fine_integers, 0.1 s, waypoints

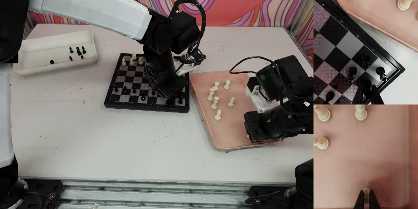R 172 -243 28, 40 7 -91, 17 -99 0, 7. L 272 -34 45, 17 -20 -97, -78 -63 -1, 10. Camera -141 -8 483, 66 2 -75, 3 -100 0
17221,-24313,2812,-30285,-2577,-6398,746,27173,-3406,4481,27158,-13024,3611,1027

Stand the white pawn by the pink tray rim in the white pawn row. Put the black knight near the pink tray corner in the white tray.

17221,-24313,4812,-30350,-2554,-6264,304,27173,-3406,6481,27177,-13070,3545,610
